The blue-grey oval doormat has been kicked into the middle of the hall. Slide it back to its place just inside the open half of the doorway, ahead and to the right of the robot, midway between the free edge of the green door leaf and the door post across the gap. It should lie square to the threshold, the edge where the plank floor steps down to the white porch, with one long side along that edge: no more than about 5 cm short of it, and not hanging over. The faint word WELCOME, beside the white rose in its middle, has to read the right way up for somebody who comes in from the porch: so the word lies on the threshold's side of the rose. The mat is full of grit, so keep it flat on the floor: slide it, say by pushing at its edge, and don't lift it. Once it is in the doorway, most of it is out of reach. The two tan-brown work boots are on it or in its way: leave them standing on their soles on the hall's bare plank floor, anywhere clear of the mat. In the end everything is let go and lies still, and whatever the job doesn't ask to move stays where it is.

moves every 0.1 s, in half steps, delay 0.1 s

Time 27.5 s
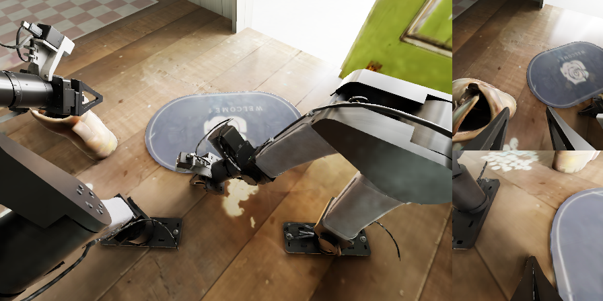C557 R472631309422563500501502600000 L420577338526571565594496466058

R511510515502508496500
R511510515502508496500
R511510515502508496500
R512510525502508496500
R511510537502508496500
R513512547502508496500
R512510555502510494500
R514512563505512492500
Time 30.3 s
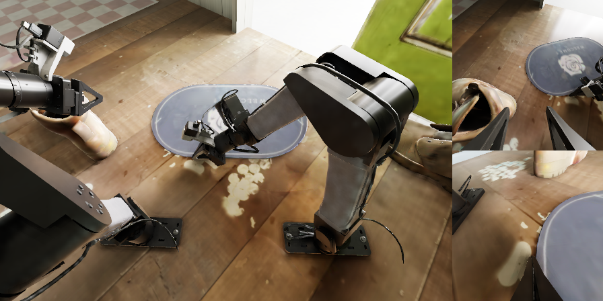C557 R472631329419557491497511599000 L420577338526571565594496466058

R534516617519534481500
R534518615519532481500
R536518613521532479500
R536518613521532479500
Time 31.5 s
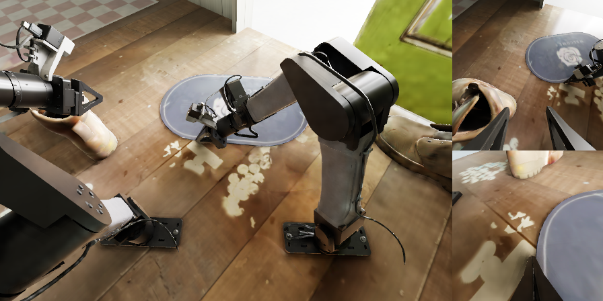C557 R473631345419559498505511599000 L420577338526571565594496466058

R546518611517532479500
R548518612517532479500
R549518610517530479500
R551518610517530479500
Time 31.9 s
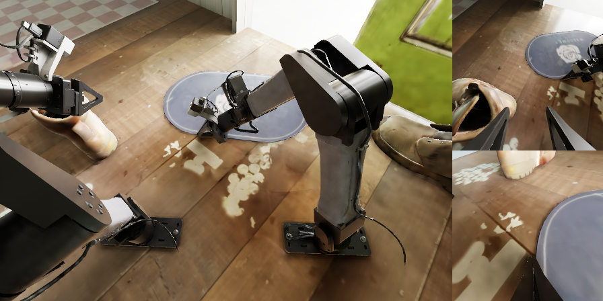C557 R474631351419559500508511599000 L420577338526571565594496466058

R553520610517530479500
R553522608517530479500
R555522608517532479500
R555524606516532477500
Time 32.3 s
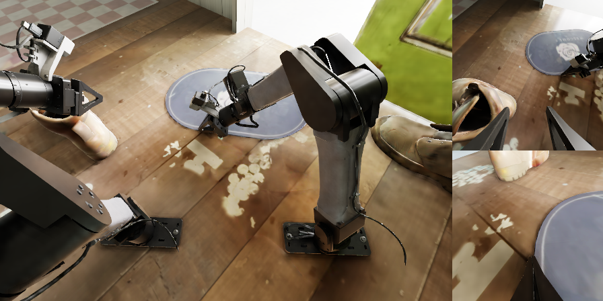C557 R475630356419558502510510599000 L420577338526571565594496466058

R555524600516530477500
R555524598516530477500
R556524596516530477500
R556526594516530477500
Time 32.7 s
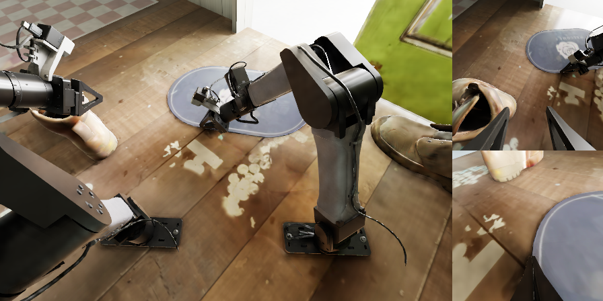C557 R475630360419559503512511599000 L420577338526571565594496466058

R556526594516530477500
R556526592515528479500
R551526576513526479500
R546526563511524481500
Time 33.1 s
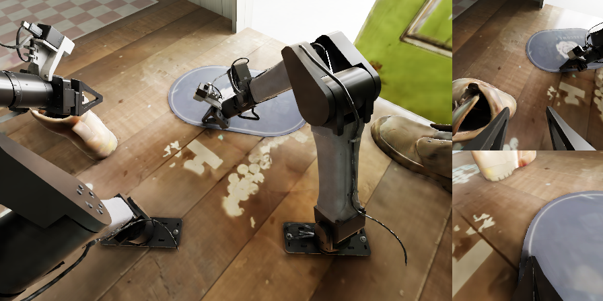C557 R477630365420560508515508598000 L420577338526571565594496466058

R544526557509522481500
R544526557509522481500
R544526557509522481500
R544526557509522481500
R544526557509522481500
R544526557509522481500
R528522532509522481500
R512520507509522481500
R512520507509522481500
R508494499507522480500
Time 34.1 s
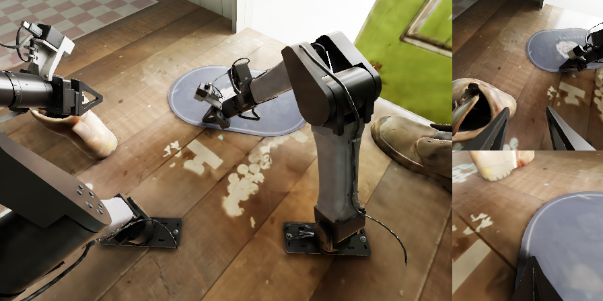C557 R477630366420560510517506598000 L420577338526571565594496466058

R501468486503520482500
R517438489501518486500
R534406500501518492500
R560410530502520496500
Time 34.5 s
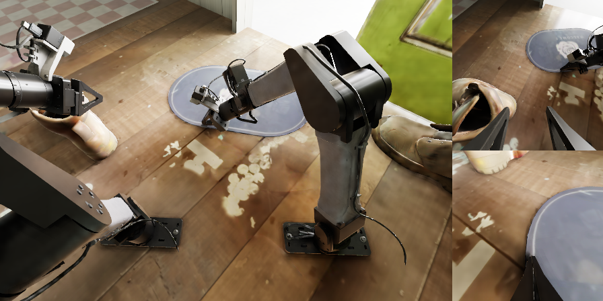C557 R478629362426566514522504598000 L420577338526571565594496466058

R577422551506522500500
R592442566508524501500
R564450555510516503500
R557444552514512503500
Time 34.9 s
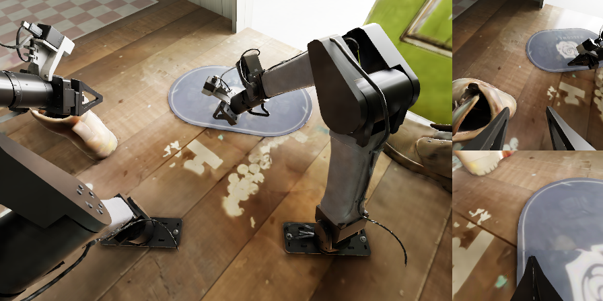C557 R489625366430569518531507595000 L420577338526571565594496466058

R558440554516510505500
R570438563518512505500
R556436560518510507500
R554434560518508507500
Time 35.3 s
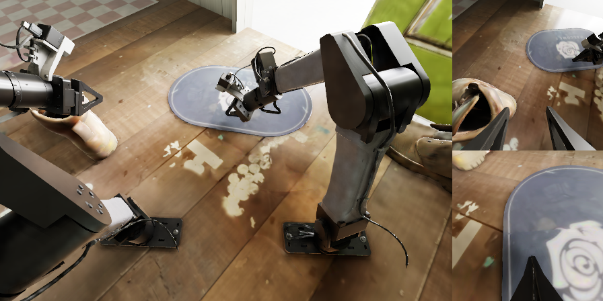C557 R500626371433571522538508592000 L420577338526571565594496466058

R554434560518508507500
R566438565518508507500
R554444558516508507500
R554450556514508505500
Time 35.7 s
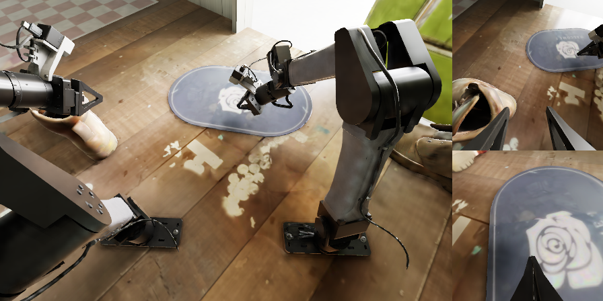C557 R509624377434570527543506590000 L420577338526571565594496466058

R556458554512508505500
R570462559512508505500
R561468552510508505500
R561468550510508505500
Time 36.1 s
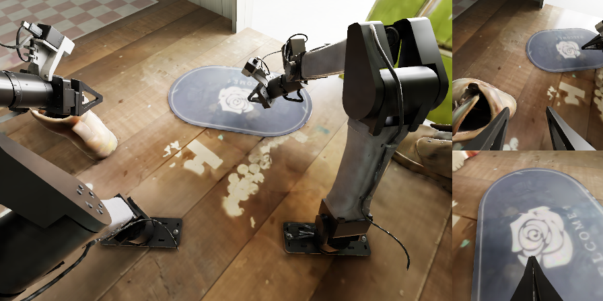C557 R519622383435569532548504588000 L420577338526571565594496466058

R561466550510508505500
R572464559510508505500
R561466550510508505500
R563468548510508503500
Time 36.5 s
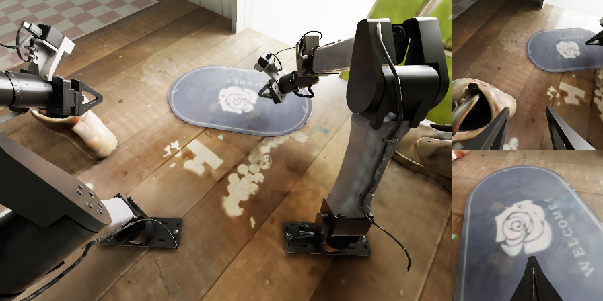C557 R529622388437569536553504585000 L420577338526571565594496466058

R563468546508508505500
R574466557510510505500
R565468549510508503500
R565468547510508503500
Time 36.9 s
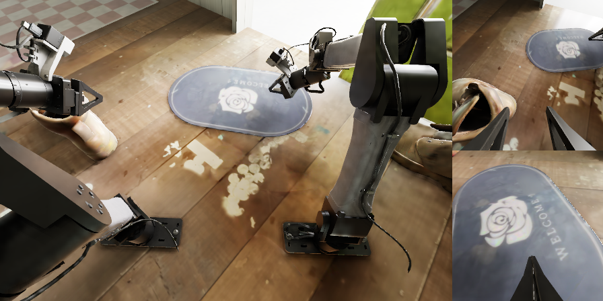C557 R539622394439568539557504582000 L420577338526571565594496466058

R563468546508508503500
R574468555508510503500
R565470545508510503500
R567470543508510503500
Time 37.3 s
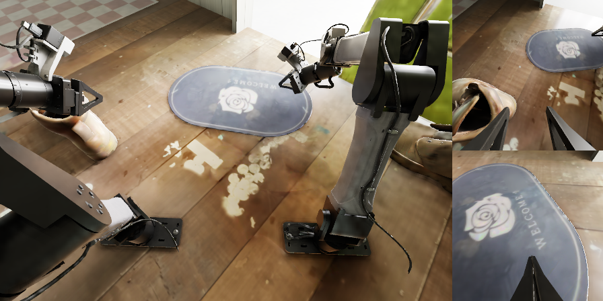C557 R548622400441568543561503579000 L420577338526571565594496466058

R569470543508508503500
R580470554508510503500
R567470543508508503500
R567472539506510502500
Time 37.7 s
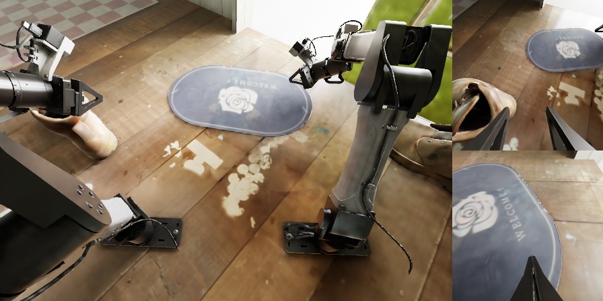C557 R558622406444568546565503576000 L420577338526571565594496466058

R567472539506510504500
R581470550508512503500
R568472537508510503500
R566486533506510502500
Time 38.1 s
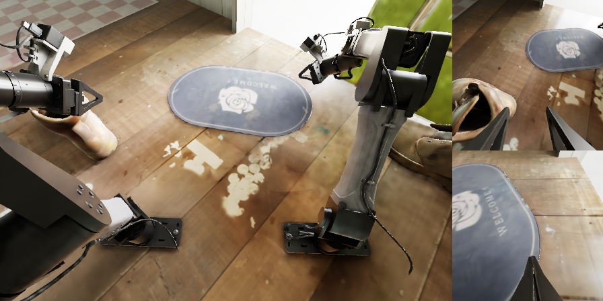C557 R568622411446568550569503572000 L420577338526571565594496466058

R558496532506508502500
R546496531506506502500
R531506518506504502500
R517508509508502503500
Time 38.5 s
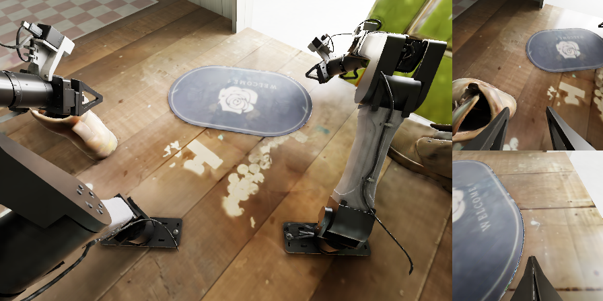C557 R575625415448568551572503569000 L420577338526571565594496466058

R517514509508502503500
R514522507508502503500
R512522507508502501500
R511506511512502501500
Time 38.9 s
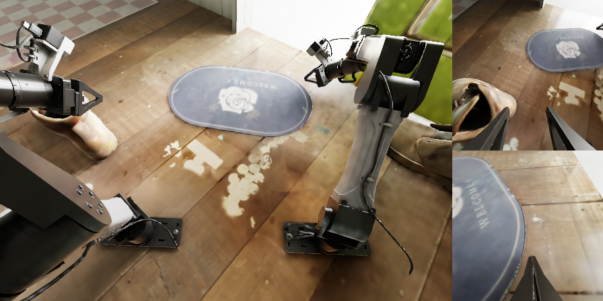C557 R574629413447569549572505569000 L420577338526571565594496466058

R513500517514502501500
R513496519514502499500
R513494519512502501500
R511496517512502501500
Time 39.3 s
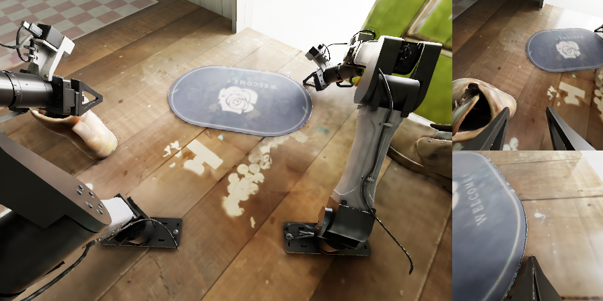C557 R574632413447569550572505569000 L420577338526571565594496466058

R511500515510502501500
R511504513508502501500
R511508511506504500500
R511508511506504500500
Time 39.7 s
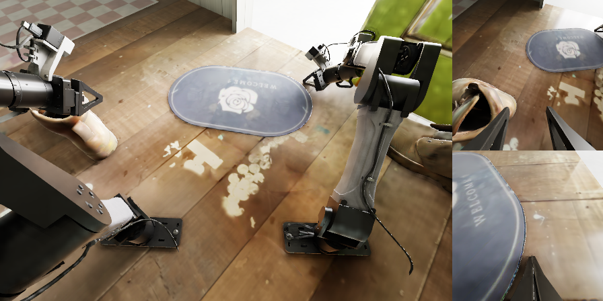C557 R574632414447568551572503570000 L420577338526571565594496466058

R511508509506504500500
R512508507
R512508505
R514508505
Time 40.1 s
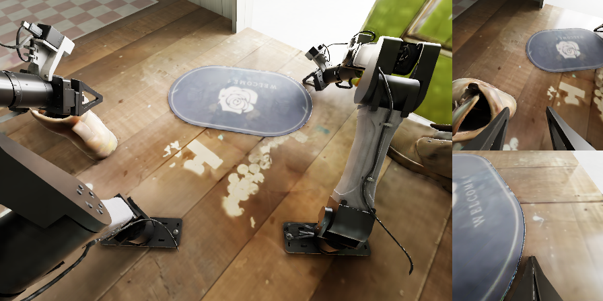C557 R574632414446566553571502570000 L420577338526571565594496466058

R514510503
R514508503
R514508503
R512510503
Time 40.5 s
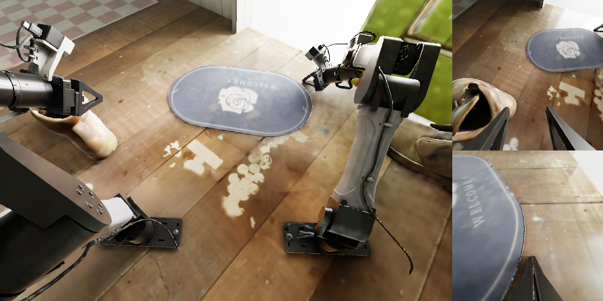C557 R574632415446565553571502570000 L420577338526571565594496466058

R512508503
R512508501
R510508501
R510508499
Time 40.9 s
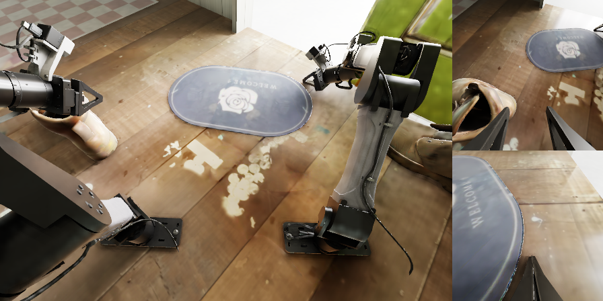C557 R574632415446565554572501569000 L420577338526571565594496466058

R508508499
R508508499
R506508498
R506508498
R506508496
R497512490
R487516483
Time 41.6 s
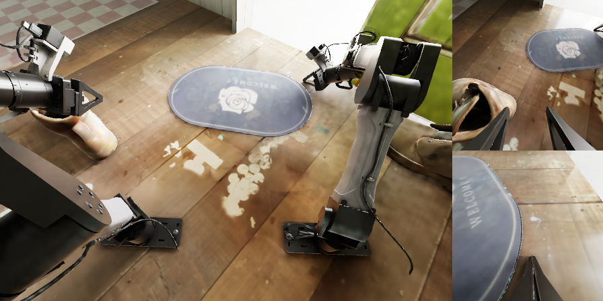C557 R575632415447565555572501569000 L420577338526571565594496466058

R476518476
R468520472492500495500
R460524465488500497500
R455528459484500499500
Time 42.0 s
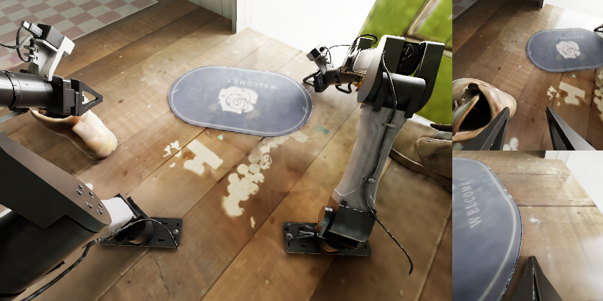C557 R575632415447561559573496569000 L420577338526571565594496466058

R445530452480498499500
R437534448476498500500
R432536441474496502500
R428538435474496504500
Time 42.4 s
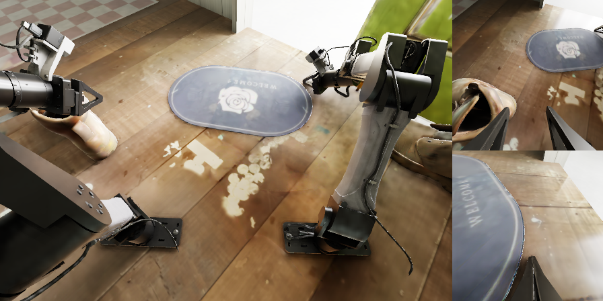C557 R574631414450560563574491567000 L420577338526571565594496466058

R429538429474498506500
R431538423472500506500
R433538419472500506500
R432540415469502508500
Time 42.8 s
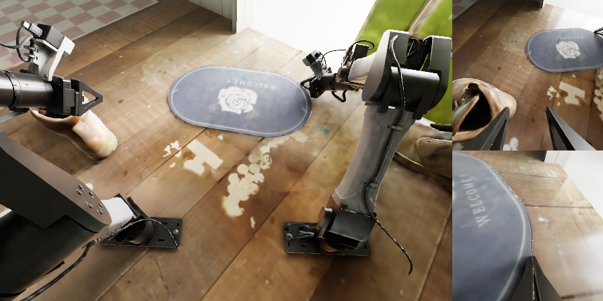C557 R571631410453559566575488565000 L420577338526571565594496466058

R430540411467502510500
R426540411467502512500
R426540411467500512500
R424540409467500514500
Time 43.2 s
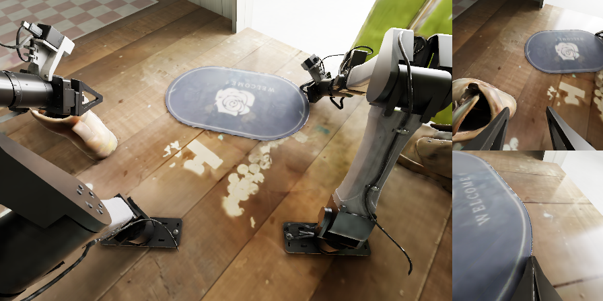C557 R569631404457559569579487560000 L420577338526571565594496466058

R422540408467500514500
R420538406467500514500
R418538406467500514500
R418538406467500514500
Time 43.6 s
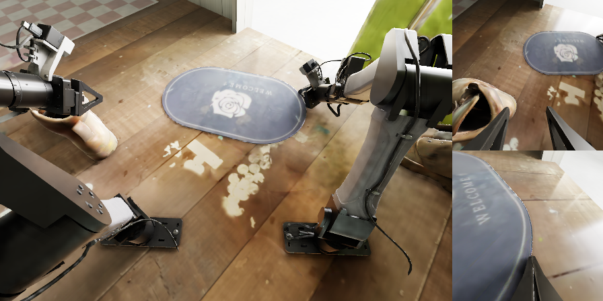C557 R566631398461559571582487556000 L420577338526571565594496466058

R418538406467500514500
R416540404467500514500
R416538404467502514500
R416538404469502514500
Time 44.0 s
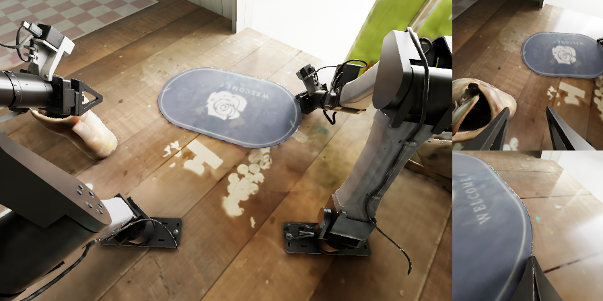C557 R563631392465559573586488550000 L420577338526571565594496466058

R416536406469502514500
R418534408471500512500
R418536406469502512500
R418538404469502512500
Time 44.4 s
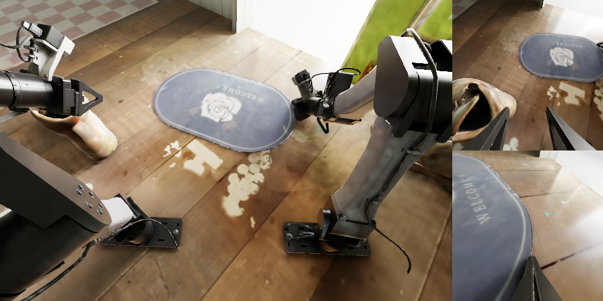C557 R557631385470559575589489544000 L420577338526571565594496466058

R420538404469502512500
R422538406471500512500
R422540406469500512500
R422540406467500512500
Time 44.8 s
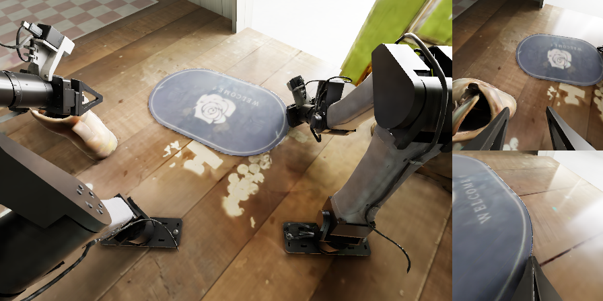C557 R552631378475559577592490537000 L420577338526571565594496466058

R420540406463500509500
R420540404461498507500
R424540407459498507500
R430540409459498507500
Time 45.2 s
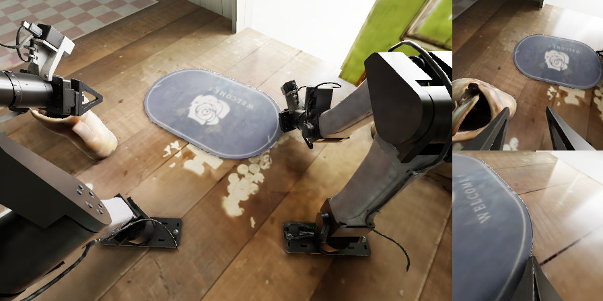C557 R546631372481561577595492531000 L420577338526571565594496466058

R438540414460496505500
R447540422464492506500
R451540424464490506500
R451540424466490506500
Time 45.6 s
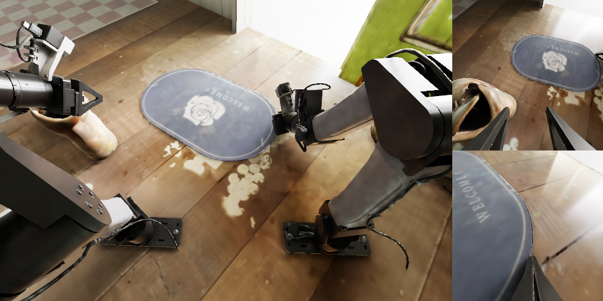C557 R543631369485564575596493526000 L420577338526571565594496466058

R447540420466490506500
R445540420466488506500
R447540420466488506500
R449540422466486506500
